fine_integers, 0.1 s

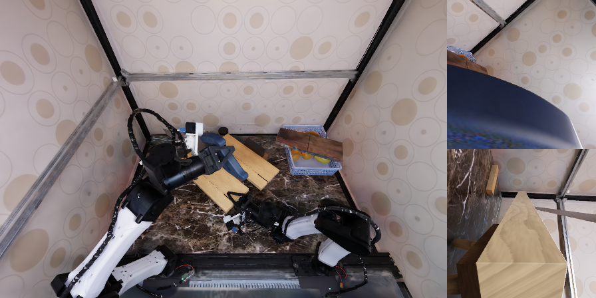R 236 47 162, 63 78 -4, 0 5 100, 19. L 216 61 485, 52 -86 -1, -52 -33 79, 28. Camera -121 74 891, 65 0 -76, -1 -100 -1
23622,4715,16154,6274,18711,17797,1893,21635,6138,48518,16583,-1002,9364,2847

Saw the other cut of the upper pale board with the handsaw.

23649,4738,17622,6181,18114,18334,0,21736,6130,48295,16655,-923,9329,0
